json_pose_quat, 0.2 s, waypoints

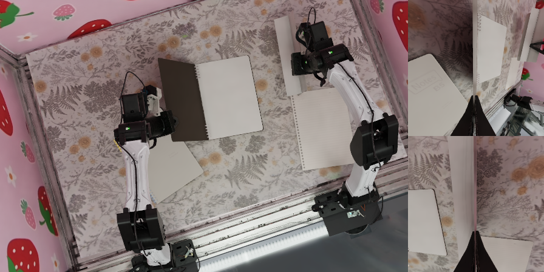R 442 -281 92, 23 10 -97, -17 -98 -14, 1. L 387 142 127, 9 -60 -80, -11 -80 59, 2. Camera 178 118 1422, 11 -4 -99, -31 -95 0
{"right": {"position": [0.442, -0.281, 0.092], "rotation": [0.059, -0.987, 0.094, -0.113], "gripper": 0.001}, "left": {"position": [0.387, 0.142, 0.127], "rotation": [0.312, 0.948, -0.037, 0.057], "gripper": 0.002}}

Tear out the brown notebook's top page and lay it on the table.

{"right": {"position": [0.455, -0.324, 0.079], "rotation": [0.017, -0.991, 0.087, -0.098], "gripper": 0.000}, "left": {"position": [0.382, 0.127, 0.135], "rotation": [0.260, 0.964, -0.026, 0.054], "gripper": 0.000}}
